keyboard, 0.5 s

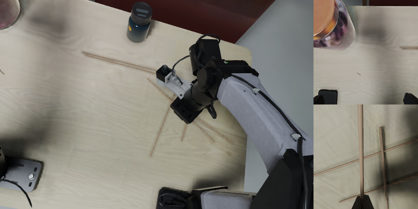R 213 639 215, -3 100 4, 67 -1 74, 3. L -237 395 335, 7 89 46, 99 1 -17, 92. Camera 702, 21 92 32, 98 -22 0

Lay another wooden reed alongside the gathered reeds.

R> a104 f4 w94 q22 x3
